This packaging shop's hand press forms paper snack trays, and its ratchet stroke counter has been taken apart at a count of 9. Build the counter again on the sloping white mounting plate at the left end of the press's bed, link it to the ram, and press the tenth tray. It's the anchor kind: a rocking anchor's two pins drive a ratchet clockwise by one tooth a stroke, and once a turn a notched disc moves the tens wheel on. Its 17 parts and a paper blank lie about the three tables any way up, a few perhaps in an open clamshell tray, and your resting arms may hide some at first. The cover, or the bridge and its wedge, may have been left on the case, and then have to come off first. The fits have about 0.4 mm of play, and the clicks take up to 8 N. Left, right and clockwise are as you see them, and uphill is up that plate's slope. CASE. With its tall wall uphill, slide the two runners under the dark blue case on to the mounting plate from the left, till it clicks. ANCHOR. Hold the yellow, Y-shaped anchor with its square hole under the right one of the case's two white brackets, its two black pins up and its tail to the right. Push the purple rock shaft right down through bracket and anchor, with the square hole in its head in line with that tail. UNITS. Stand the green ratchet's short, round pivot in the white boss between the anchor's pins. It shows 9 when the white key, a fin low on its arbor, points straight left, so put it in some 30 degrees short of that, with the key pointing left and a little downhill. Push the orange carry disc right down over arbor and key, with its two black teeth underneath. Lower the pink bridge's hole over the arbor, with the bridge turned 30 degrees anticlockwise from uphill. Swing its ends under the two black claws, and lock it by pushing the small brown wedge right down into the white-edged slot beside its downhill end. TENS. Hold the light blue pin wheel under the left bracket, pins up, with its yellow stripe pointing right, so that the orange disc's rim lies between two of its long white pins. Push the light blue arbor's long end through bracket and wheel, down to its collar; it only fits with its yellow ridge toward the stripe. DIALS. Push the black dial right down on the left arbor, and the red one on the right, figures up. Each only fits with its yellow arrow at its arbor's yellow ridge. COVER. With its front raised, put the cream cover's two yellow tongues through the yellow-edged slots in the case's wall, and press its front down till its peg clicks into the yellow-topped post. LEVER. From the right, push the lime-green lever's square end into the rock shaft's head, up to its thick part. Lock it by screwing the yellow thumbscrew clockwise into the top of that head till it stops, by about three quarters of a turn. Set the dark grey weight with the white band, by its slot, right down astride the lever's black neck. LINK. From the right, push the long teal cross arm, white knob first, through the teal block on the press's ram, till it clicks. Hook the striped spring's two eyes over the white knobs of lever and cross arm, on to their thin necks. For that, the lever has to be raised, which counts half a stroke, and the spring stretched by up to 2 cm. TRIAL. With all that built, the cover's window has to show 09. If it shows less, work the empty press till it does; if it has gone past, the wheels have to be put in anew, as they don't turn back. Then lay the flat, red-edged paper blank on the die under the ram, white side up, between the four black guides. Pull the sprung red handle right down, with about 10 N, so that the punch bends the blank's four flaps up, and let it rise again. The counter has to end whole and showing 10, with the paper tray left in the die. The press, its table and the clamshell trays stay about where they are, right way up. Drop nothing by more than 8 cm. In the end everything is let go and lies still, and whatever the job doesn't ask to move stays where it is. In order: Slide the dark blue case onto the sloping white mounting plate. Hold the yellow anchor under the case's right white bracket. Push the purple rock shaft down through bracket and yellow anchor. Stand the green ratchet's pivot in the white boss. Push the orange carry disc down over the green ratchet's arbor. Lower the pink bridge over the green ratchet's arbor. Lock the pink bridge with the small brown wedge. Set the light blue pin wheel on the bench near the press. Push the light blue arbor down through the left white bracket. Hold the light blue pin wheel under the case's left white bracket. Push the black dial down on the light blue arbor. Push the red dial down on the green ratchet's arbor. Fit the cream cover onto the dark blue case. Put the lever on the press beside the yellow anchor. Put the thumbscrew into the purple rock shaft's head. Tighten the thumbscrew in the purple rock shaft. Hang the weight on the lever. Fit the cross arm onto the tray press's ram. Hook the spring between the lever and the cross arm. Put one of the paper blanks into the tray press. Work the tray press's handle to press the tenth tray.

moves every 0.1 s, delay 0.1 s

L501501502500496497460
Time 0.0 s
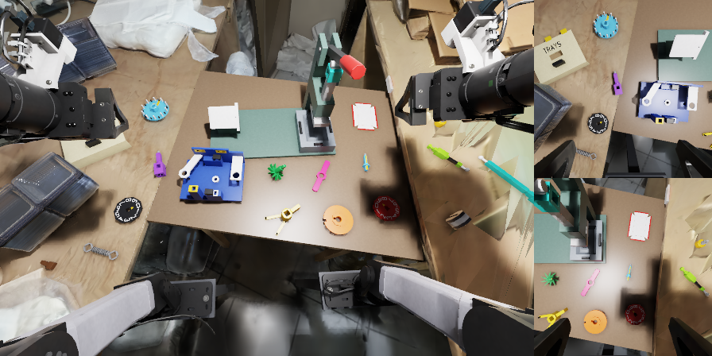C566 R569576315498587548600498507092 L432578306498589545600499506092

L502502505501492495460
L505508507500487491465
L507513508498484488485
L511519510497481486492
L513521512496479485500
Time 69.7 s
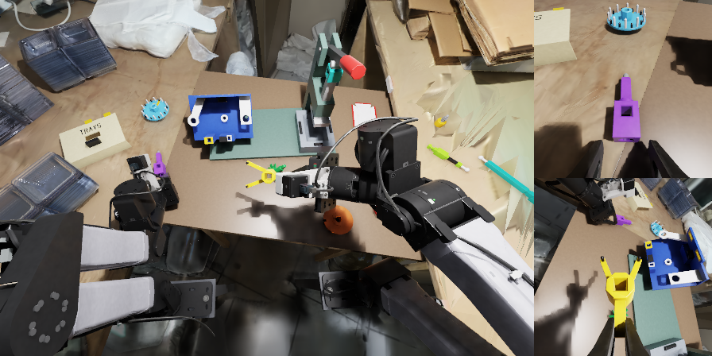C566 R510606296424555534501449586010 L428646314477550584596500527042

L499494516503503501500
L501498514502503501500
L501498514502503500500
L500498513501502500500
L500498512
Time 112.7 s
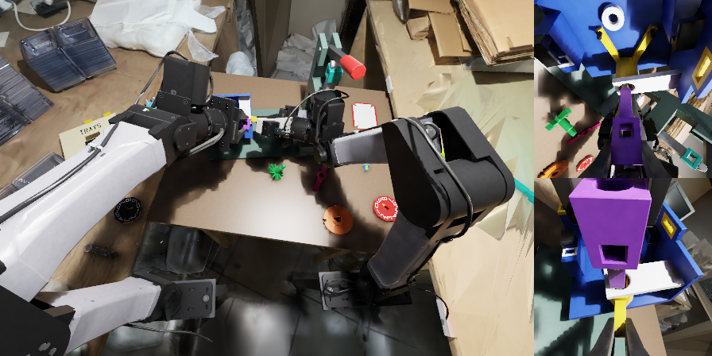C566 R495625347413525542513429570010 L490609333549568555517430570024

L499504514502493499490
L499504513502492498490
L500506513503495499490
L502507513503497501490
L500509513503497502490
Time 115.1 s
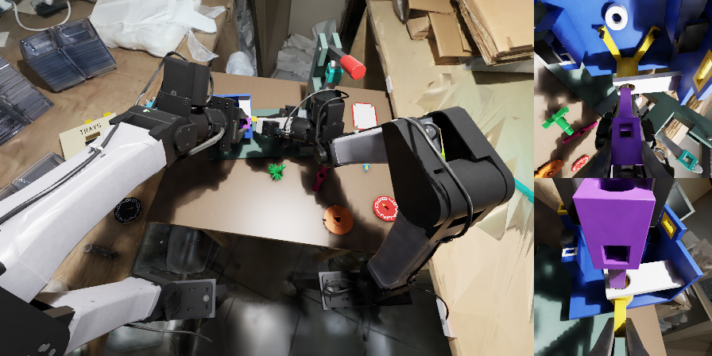C566 R495625347413525542513429570010 L490609333549567556513431571024

L497494502501496502490
L497494502501496502490
L497494502501496502490
L497494502501496502490
L497494502501496502490
L497494502501496502490
L497494502501496502490
L497494502501496502490
L498494499500496502490
L498495496499497502490
L498495496499497502490
L498493494499497501490
L499492492499497501490
L499490493500497501490
L499489493501497502490
L499489493501497502490
L499489493
L499489493
L499489493
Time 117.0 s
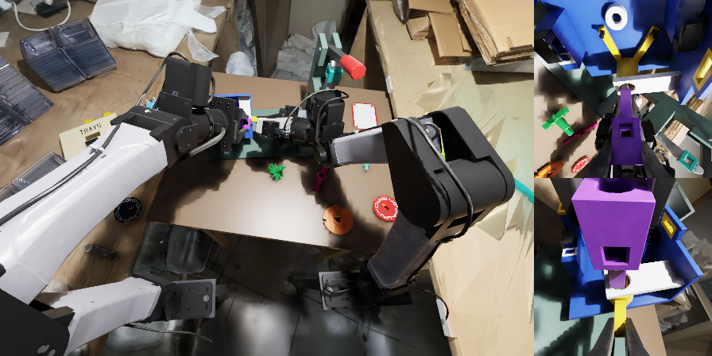C566 R495625347413525542513429570010 L490609333548567556514431571024

L498489493
L498489494
L499490496
L500493499
L502495500
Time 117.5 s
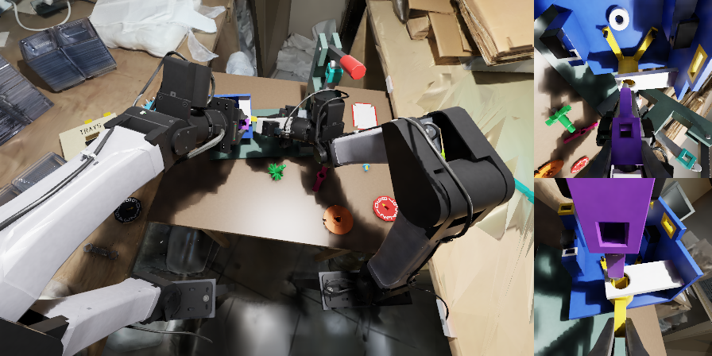C566 R495625347413525542513429570010 L489608331545568557513431572024

L502496502
L502495502
L502495503
L501495503
L501496502
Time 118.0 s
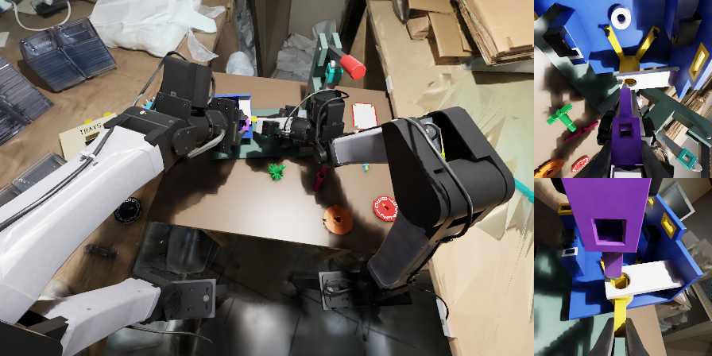C566 R495625347413525542513429570010 L490607331545568557513432572024

L501498501
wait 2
L502498502501501499490
L503497503502502499490
L503497504502502499490
L503498505502502499490
L502499507502502499490
L502501507502502500490
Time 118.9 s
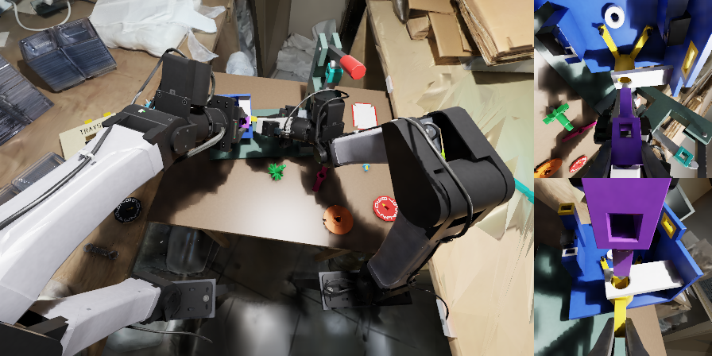C566 R495625347413525542513429570010 L490606331545568558512431571024

L502502508502502500490
L502503509502503500490
L501505508501502500490
L501507508500501500490
L501508507
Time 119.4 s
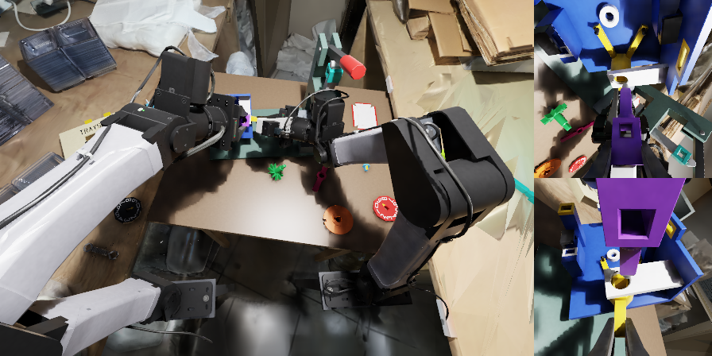C566 R495625347413525542513429570010 L490605331546567559513430570024

L501508507
L502508507
L502508507
L501508507
L501506506
L501502504
L501499503
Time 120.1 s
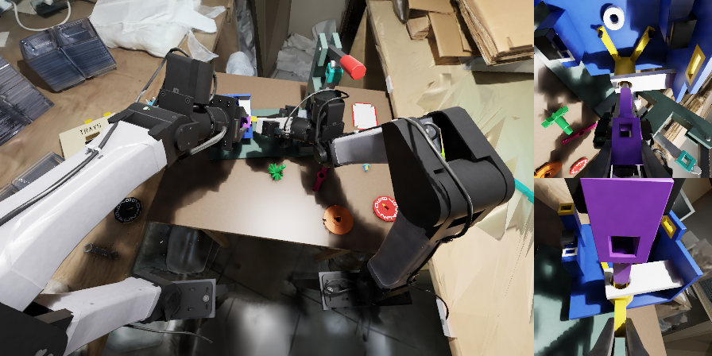C566 R495625347413525542513429570010 L490608333545568557513431571024

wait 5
L500501500
L500502500
L500503500499500501490
L500504500
L500505500
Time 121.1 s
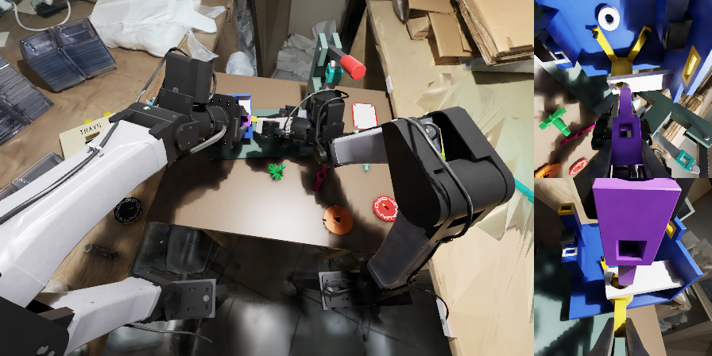C566 R495625347413525542513429570010 L490608333546568558514430571024

L500504500
L500504499
L500503499
L499502502501501499490
L497502505504503498490
L494504506503499498490
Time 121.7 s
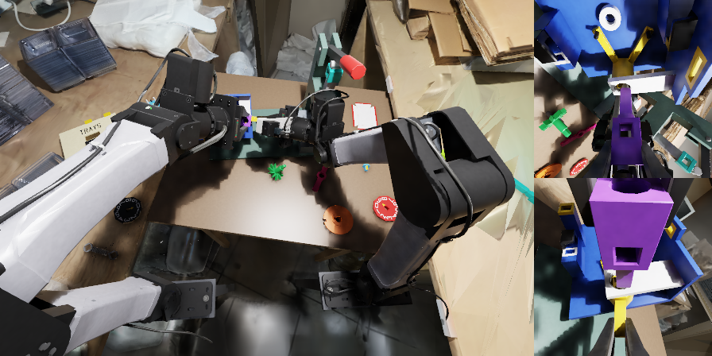C566 R495625347413525542513429569010 L490608334547568557514431571024

L492507507503494499490
L494509507502492499490
L495510507501491498490
L495514505499494500490
L496518503498498502490
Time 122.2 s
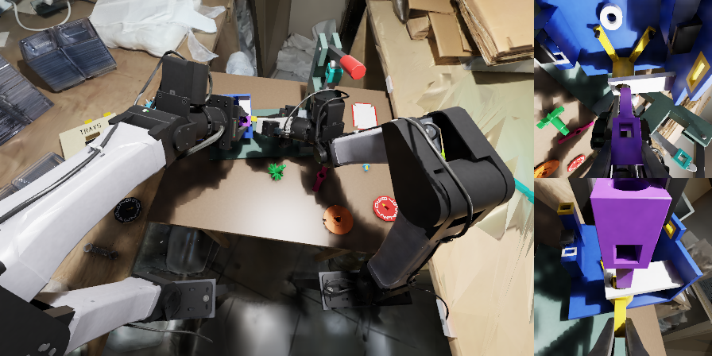C566 R495624347413525542513429569010 L490608334549566557511430571024

L495519504498501504490
L495520506499503506490
L494519510501502507490
L494518514502501508490
L494518515502499508490
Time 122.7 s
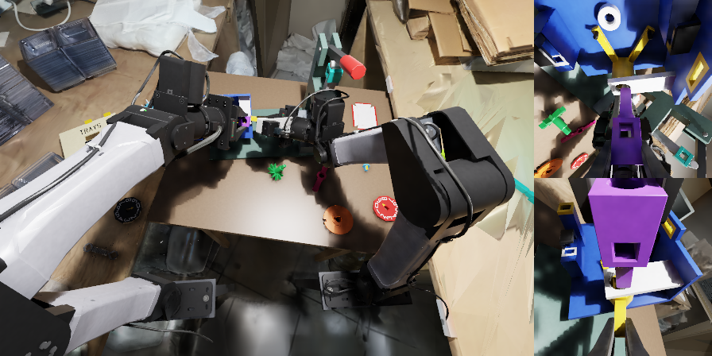C566 R495624347413525542513429569010 L490609334551565556514430570024

L495518517501496506490
L495519519501494505490
L498517517501494502490
L500514516501494500490
L501513515501494499490
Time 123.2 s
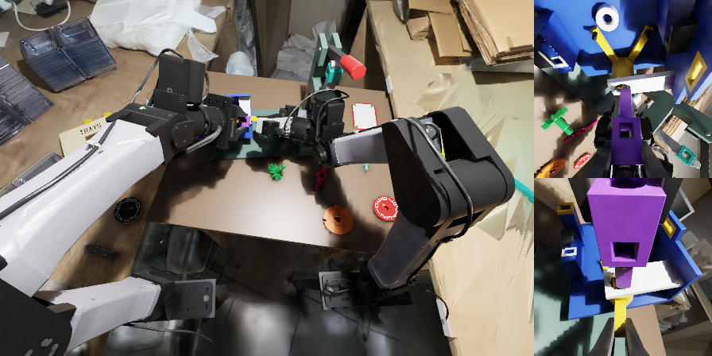C566 R495624347413525542513429569010 L490609334551566555515430570024

L501515514500495500490
L500515513501496501490
L500515513501496502490
L500516513501496502490
L499516514501496502490
L499515514501496502490
L499515514501496502490
L499516513501496502490
L499516514501496502490
L499516514501496502490
L498516510500495502490
L496516507499494503490
L496513503499493503490
L496510500499493504490
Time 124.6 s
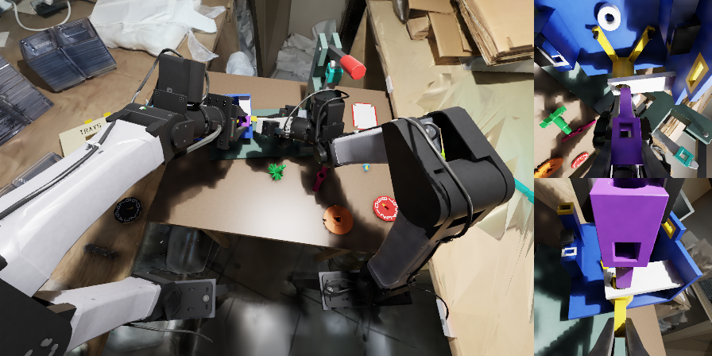C566 R495624347413525542513429569010 L490608334551566555513430570024

L496507497499493504490
L496503493500493504490
L497499493501495503490
L498495492502496502490
L498495492502497501490
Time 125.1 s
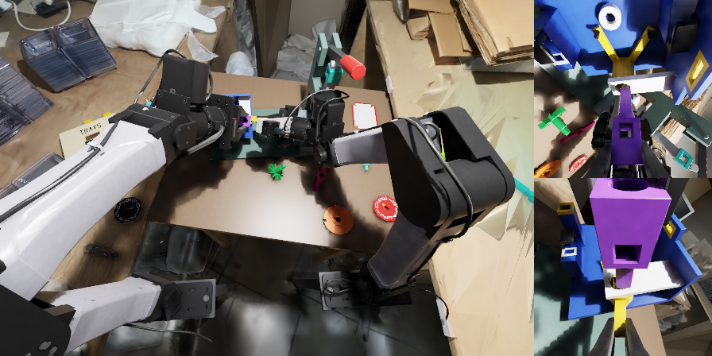C566 R495624347413525542513429569010 L490608334549566557513430571024

L498495492502497501490
L498496492501497501490
L498496492501497501490
L498496493501497501490
L498496493
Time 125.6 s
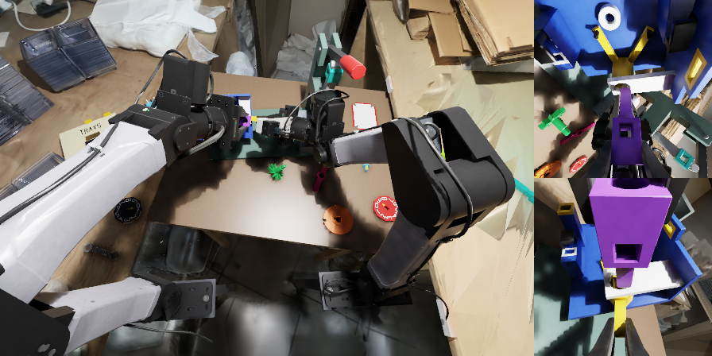C566 R495624347413525542513429569010 L490608333548566557513430570024

L498497494
L498499496
L498503497
L498505498
L499504498
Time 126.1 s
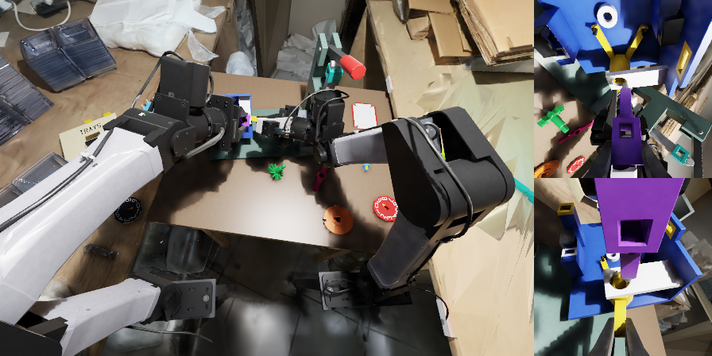C566 R495624347413525542513429569010 L490606332547565560512429569024

L500502499
L500502499
L500502499
L500502499
L500502499
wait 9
L500501501
L499501503500499500490
L499502503
L499503504
L499504505500498500490
L499506505
L500507504499498501490
L500509503498499501490
L500507504
L500507504
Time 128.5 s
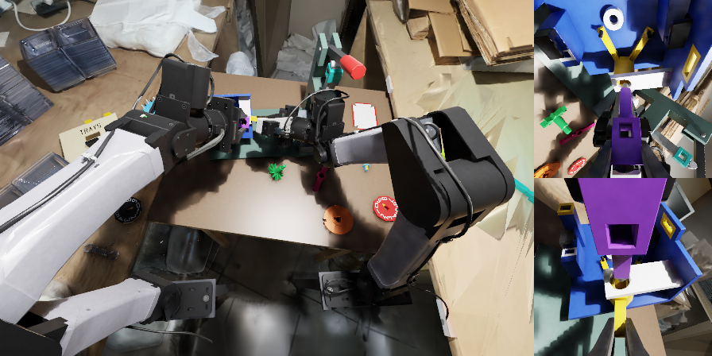C566 R495624347413525542513429569010 L490607332546566559511429570024

L500507504
L500507504
L500507504
L500505504
L500501503
L500499503
L500499502
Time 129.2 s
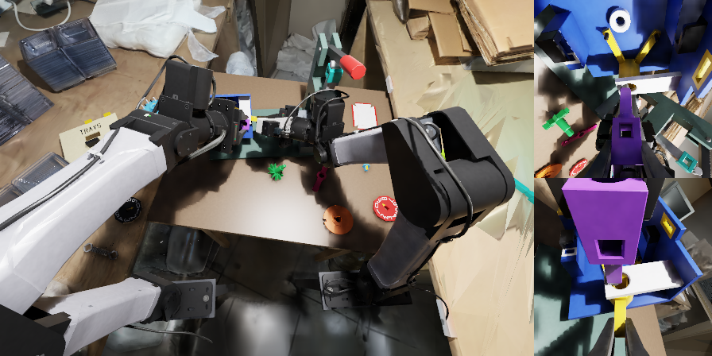C566 R495624347413525542513429569010 L490609332546567558512431571024

L500499502
L500499502
L500499502
L500499502
L500499502
L500499502
L500499502
L500499502
L500499502
L500499502
L500498501
L500497500502500500490
L499496499
L499494499
L499494500
L500493501
L500493501
L499493501
L499493501
L500493501
L500493501
L500494501
L501496499
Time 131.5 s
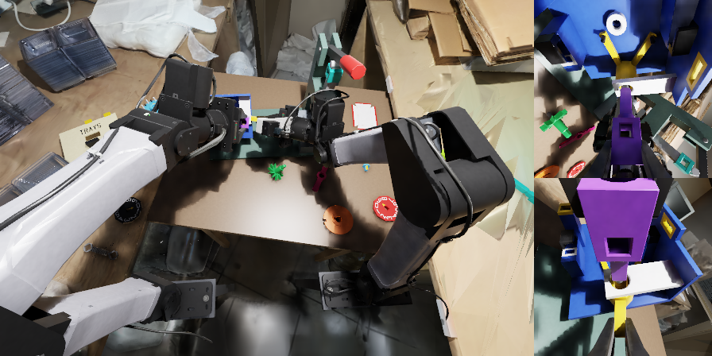C566 R495624347413525542513429569010 L489608333544567560511430571024

L501497498
L501498498
L501498498
L501498498
L501498498
L501498498
L500498499
L500498499
L500498499
L501498499
L501498499
L501498499
L500498499
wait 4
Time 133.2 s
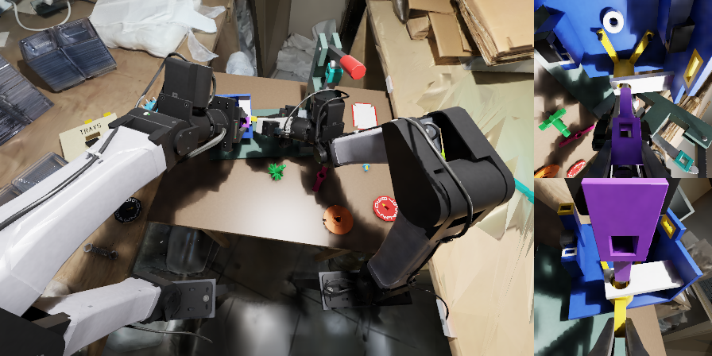C566 R495624347413525542513429569010 L490608333545567560511430570024

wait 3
L500502500
L500502500
L500503501
L500504501
L500504501
L500504501
L500504501
L500504501
L500503501
L500504500
L501503500
L501504500
L500503501
L500503501
L500503501
L500503500
L500503501
L500503500
L500503500
L500503500
L500503500
L500503500
L500502500
L500502500
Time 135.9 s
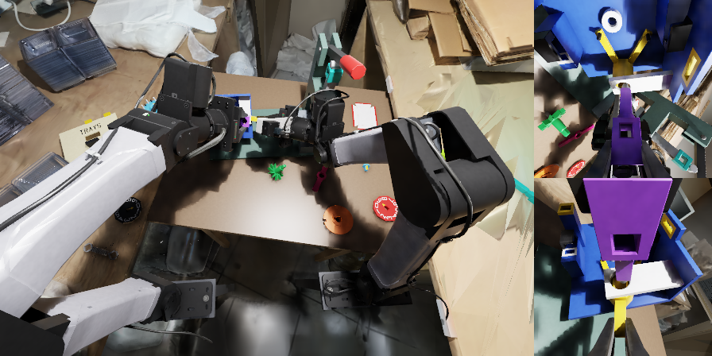C566 R495624347413525542513429569010 L490608333545566560511429570024

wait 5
L500501501
L500502501
L500503502
L499503502499499500490
L499502503
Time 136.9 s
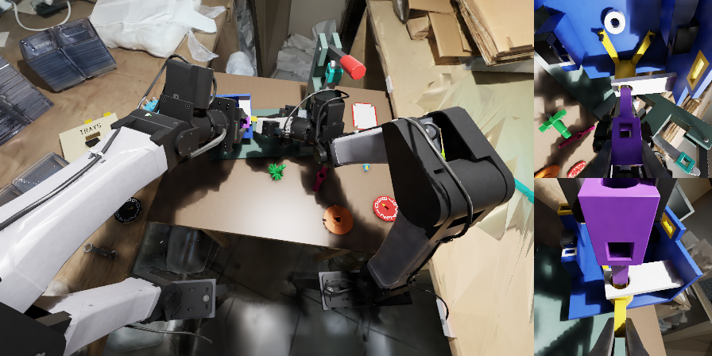C566 R495624347413525542513429569010 L490609333545567559512430570024

L500502503
L500501504
L499501504499499500490
L499501503
L499501503
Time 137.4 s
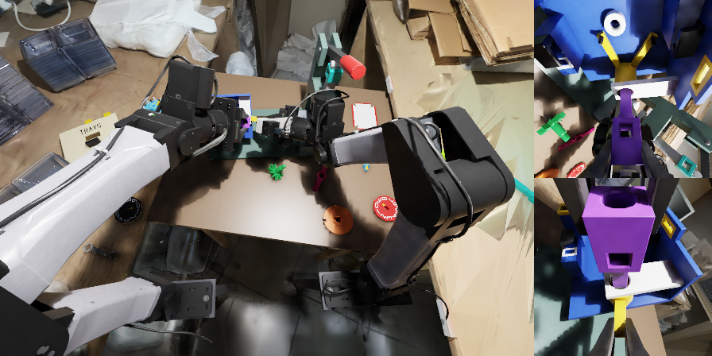C566 R495624347413525542513429569010 L490610334545567559511430570024

hold
hold
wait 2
L501498502499501500490
L502498504500502500490
L502499504
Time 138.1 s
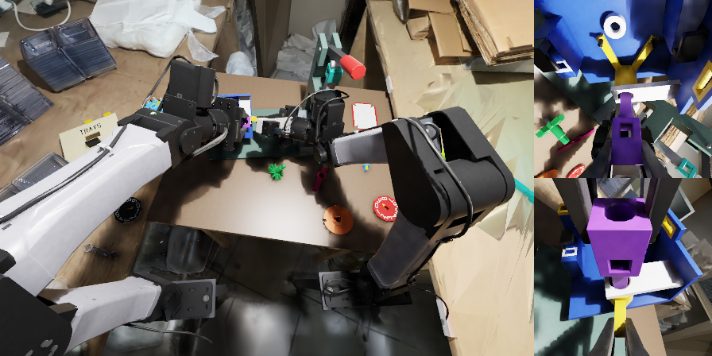C566 R495624347413525542513429569010 L490611335545567559511430571024

L501500504
L501501504501503500490
L501502505501503500490
L500504504500502500490
L499505502499501501490
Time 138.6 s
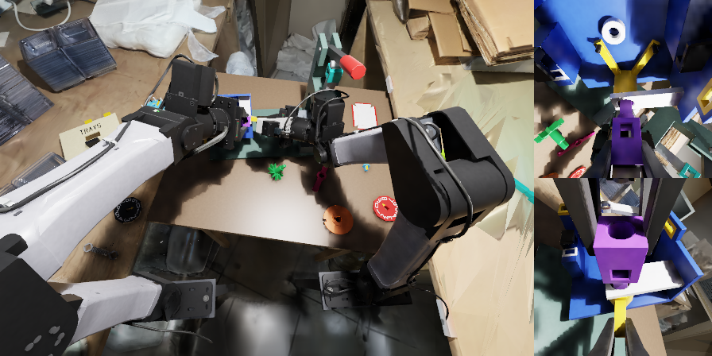C566 R495625347413525542513429570010 L490612337545567558512430571024

L499503500
hold
hold
hold
hold
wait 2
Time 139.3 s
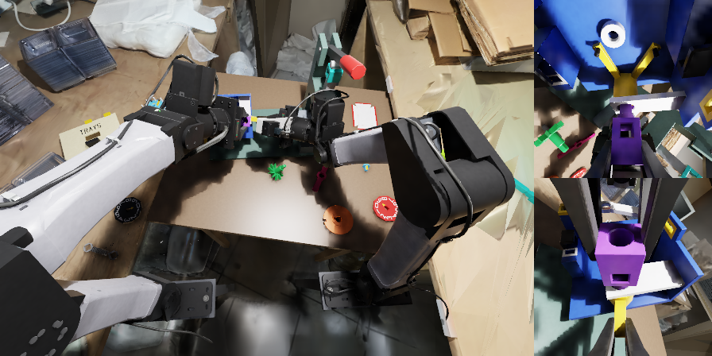C566 R495625347413525541513429570010 L490613337545567558513430570024

hold
hold
R501500499
hold
hold
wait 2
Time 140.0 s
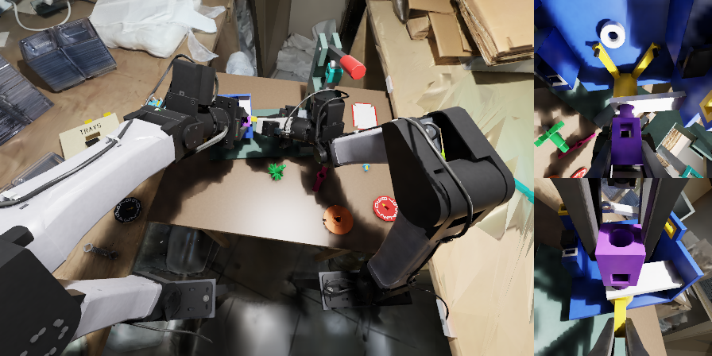C566 R495625347413525541513429570010 L490613337545568558513430571024

hold
hold
hold
R501500499499500500514
R501500499499500500512
R500500499499500500510
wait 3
R501499497 L502500501501500500490
R502499494499498500500 L503499503502501499490
R505496491 L502501505
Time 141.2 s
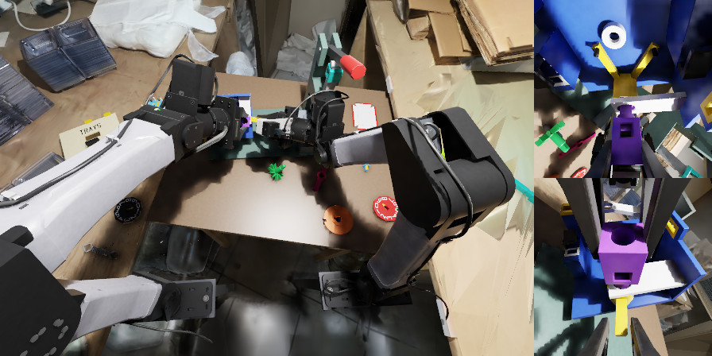C566 R496625346413525541513430570021 L490613337545568558513431571024

R506494489 L502502507
R508492487500499500500 L502504508
R508492486502499500500 L502505509
R507495485 L501507508501500500490
R507497485 L500508507500500500490
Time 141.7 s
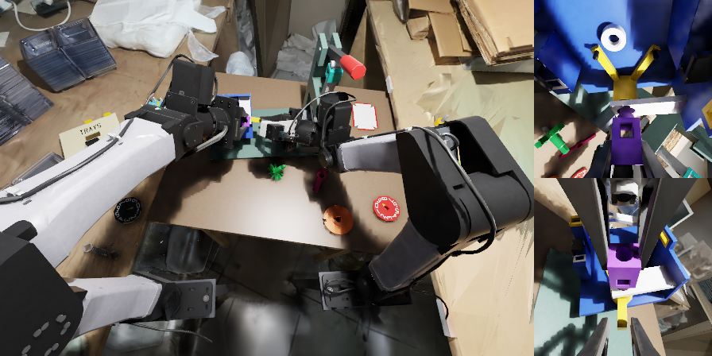C566 R498622342412525541513429570021 L489614338546568558514431571024

R506498487 L500507506
R505498489 L501506505
R504498492 L501505504
R503499493 L500505504
R504499492500499500500 L500505504
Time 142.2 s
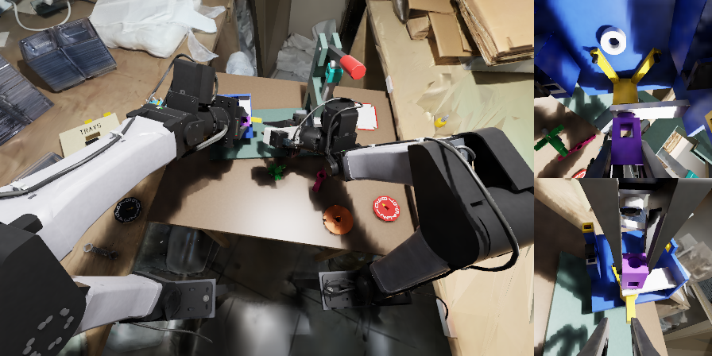C566 R500621337412525541513429570021 L489615339546568557514431571024

R503500494 L501505504
R503500494 L501504503
R503501495 L500504503
R503501495 L500503501
R503500497500500500500
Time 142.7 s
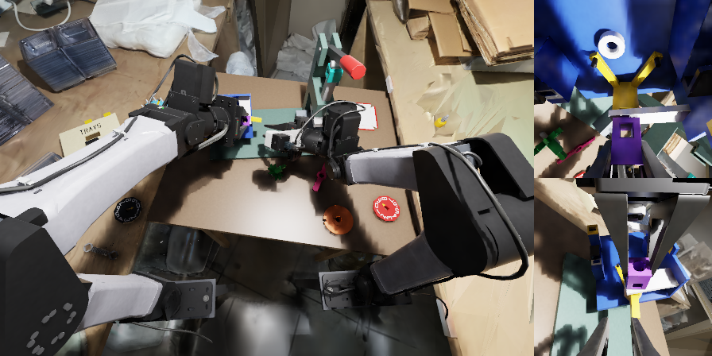C566 R500621335412525541513430570021 L489615340546568558514431571024

R502499498
R502500499
R502501499
R502501500
hold
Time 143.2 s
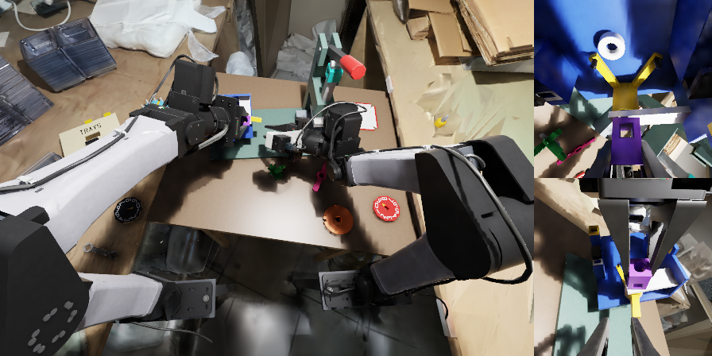C566 R501621334412525541513430570021 L489616340546568558514431571024

hold
hold
L496502501500499503490
L492504503501498505490
L489507504501495504490
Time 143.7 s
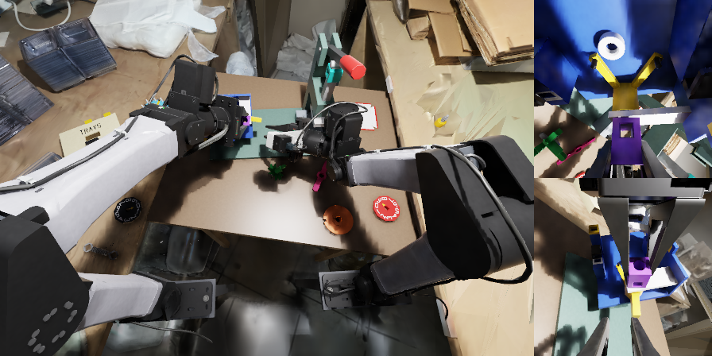C566 R501621334412525541513430570021 L489616340546568558514431571024

L487509505501491503490
L488514502498489502490
L489518499495488502490
L491519499494492503490
L491520499493496504490
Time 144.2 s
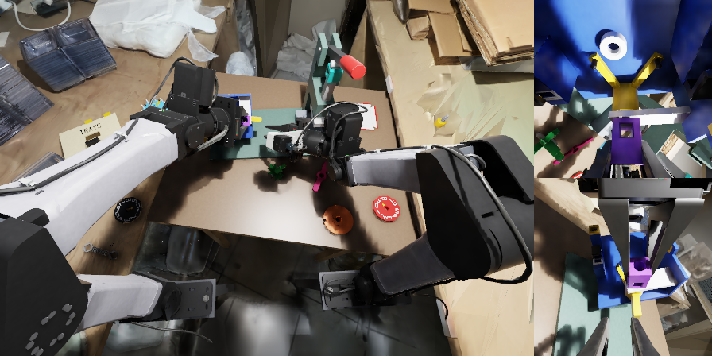C566 R501621334412525541513429570021 L489616340546567559511430571024

L491519501494500506490
L492519503495503506490
L495513505497503505490
L499508506500502502490
L500506505
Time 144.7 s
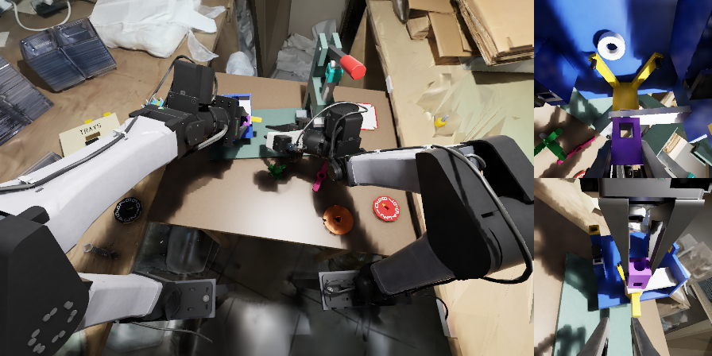C566 R501621334412525541513429570021 L489616340546567558514430571024

L501505503499499500490
L501505503
L501505503
L500505504
L499505504
L499505504
L500505504
L500505504
L500505504
L499501507501494497490
L500497510502490492490
L499496509502487489490
L499495508502486488490
L499497505502489491490
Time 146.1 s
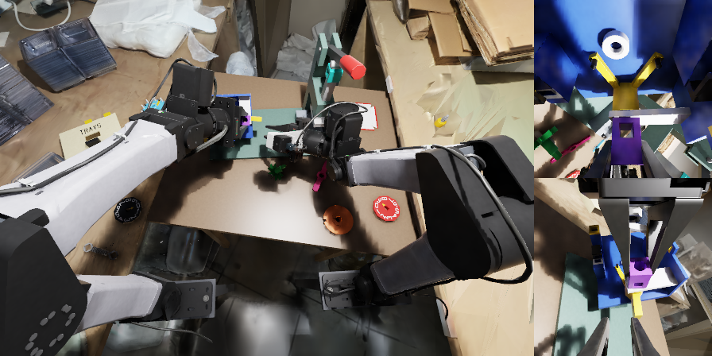C566 R501621334412525541513429570021 L489616340547565560506430571024

L499499503501491494490
L499501501500493496490
L499502500500494498490
L499502500500495498490
L499502500500496499490
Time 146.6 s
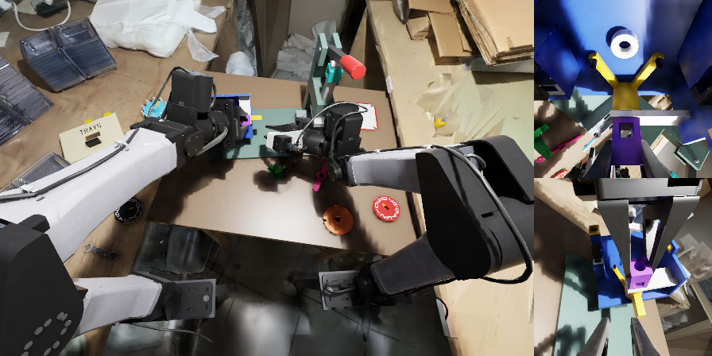C566 R501621334412525541513429570021 L489616340548562563498430571024

L499501500500497500490
L499501500500497500490
L499502500500497500490
L499501500500497500490
L499502500500497500490
L499501500500497500490
L499501499500499500490
L499501498499501500490
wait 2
L500501498
L501501498
L501501498
L501501498
L500501498499500500514
L500501498499500500512
L500501498499500500511
